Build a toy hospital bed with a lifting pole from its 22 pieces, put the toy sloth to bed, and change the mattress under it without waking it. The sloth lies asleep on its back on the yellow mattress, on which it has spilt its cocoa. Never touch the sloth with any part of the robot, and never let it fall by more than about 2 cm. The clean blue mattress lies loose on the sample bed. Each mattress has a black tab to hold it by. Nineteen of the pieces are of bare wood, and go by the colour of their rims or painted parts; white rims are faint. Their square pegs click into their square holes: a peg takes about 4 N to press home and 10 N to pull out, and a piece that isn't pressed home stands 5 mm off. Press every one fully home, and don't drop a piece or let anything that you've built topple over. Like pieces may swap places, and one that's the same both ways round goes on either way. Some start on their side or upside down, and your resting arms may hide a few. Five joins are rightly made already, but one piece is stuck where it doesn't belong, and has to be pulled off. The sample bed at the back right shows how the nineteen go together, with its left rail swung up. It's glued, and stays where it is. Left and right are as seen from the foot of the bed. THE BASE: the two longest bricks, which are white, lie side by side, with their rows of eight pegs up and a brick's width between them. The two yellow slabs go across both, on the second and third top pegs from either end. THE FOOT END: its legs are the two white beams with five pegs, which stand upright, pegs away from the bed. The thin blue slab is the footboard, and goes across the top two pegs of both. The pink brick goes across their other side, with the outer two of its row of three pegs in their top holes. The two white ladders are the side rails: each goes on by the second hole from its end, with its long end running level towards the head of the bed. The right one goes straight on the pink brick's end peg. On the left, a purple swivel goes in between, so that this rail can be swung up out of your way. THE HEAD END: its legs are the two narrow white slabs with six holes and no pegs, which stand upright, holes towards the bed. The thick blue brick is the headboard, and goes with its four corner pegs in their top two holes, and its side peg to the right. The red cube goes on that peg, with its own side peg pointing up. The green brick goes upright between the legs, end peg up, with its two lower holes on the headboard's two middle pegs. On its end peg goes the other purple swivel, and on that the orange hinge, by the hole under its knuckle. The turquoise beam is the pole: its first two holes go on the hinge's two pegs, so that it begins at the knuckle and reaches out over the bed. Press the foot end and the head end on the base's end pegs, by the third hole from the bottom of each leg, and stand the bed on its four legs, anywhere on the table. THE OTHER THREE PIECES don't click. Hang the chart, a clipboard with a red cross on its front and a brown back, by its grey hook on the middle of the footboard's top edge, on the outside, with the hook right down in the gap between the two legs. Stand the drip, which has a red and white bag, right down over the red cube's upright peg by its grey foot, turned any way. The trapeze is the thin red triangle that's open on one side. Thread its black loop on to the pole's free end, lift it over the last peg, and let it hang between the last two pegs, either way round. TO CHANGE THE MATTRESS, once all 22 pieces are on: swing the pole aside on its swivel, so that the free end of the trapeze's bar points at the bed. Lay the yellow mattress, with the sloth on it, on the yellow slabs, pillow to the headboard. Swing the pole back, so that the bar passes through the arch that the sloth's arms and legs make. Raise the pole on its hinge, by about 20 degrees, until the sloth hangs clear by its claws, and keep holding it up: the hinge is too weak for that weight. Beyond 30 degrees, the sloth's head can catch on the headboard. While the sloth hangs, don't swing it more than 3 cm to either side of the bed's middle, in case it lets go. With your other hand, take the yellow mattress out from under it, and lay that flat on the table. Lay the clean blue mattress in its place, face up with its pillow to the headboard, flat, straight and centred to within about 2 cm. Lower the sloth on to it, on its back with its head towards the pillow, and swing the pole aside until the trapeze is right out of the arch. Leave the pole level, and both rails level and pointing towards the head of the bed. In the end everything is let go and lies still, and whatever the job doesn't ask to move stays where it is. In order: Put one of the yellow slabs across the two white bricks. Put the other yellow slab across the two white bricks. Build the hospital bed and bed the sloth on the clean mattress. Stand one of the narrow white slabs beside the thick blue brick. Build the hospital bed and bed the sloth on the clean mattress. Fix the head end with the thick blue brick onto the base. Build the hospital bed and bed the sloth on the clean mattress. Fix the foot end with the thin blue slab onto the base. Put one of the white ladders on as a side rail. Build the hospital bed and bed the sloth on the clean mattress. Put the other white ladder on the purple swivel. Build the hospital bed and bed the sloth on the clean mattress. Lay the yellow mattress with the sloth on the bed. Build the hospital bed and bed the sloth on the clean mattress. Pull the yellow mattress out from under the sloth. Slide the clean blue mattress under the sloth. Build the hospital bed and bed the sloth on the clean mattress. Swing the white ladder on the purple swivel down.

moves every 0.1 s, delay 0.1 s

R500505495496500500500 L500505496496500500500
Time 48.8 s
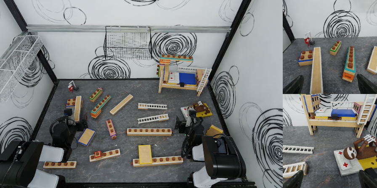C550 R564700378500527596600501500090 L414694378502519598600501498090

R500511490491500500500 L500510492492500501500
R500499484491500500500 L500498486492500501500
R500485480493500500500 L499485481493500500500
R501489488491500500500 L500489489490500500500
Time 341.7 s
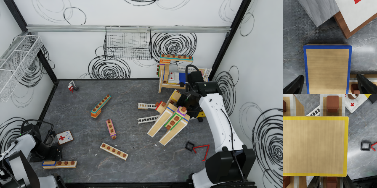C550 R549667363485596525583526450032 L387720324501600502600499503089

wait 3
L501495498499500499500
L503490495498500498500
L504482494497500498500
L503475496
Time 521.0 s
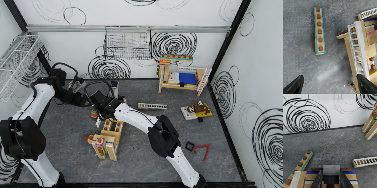C550 R469680398514548587599500484026 L425681386543587525586468461090

R499510500494499500490
R499510500495499499490
R499511500496499498490
R499511500496499498490
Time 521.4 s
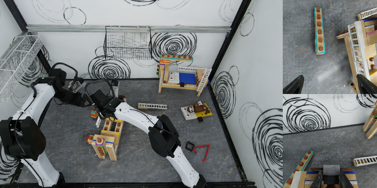C550 R469679398513550586599501484026 L425681386543587525586468461090

R499511500496499498490
R499511500496499498490
R499511500496499498490
R499511500497499498490
R499511500497500498490
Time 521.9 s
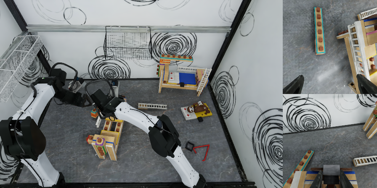C550 R469679398513551585599501485026 L425681386543587525586468461090

R499511500497500498490
R499511500498500498490
R499511500498500498490
R499511500498499498490
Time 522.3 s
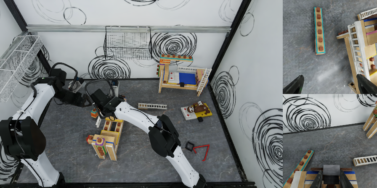C550 R469679399513551585599501484026 L425681386543587525586468461090

R499511500498499498490
R498511500498499498490
R499511500498500498490
R499511500498500498490
R499511500498499498490
R499511500498499498490
R499511500498499498490
R499511500498500498490
R499511500498499498490
R499511500498499498490
R499511500498500498490
R499511500498500498490
R498513500497500497490
R498515499497500497490
R498516499497500497490
R499515499497499498490
R499514499498499498490
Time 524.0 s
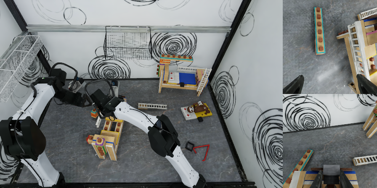C550 R469680399513552585599500484026 L425681386543587525586468461090

R499514499498499498490
R498513499498499498490
R498510499498499498490
R499510499498499498490
